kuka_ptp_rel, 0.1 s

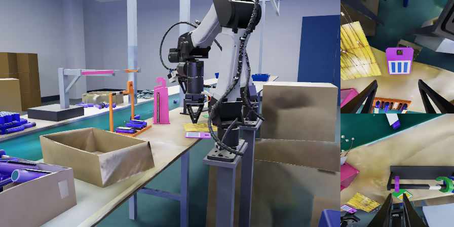R joints -17 106 88 -73 -1 -2, 324 -321 114, -1 2 -100, -27 -96 -1, 22. L joints -45 79 49 -59 0 118, 150 70 65, 0 -1 -100, -30 95 -1, 84. Camera -165 1025 258, 39 -90 -18, -92 -39 0

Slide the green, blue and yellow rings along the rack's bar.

R: PTP_REL {A1 0.00, A2 0.13, A3 -0.10, A4 -0.03, A5 0.03, A6 -0.02}
R: GRIP(22.0)
L: GRIP(85.0)
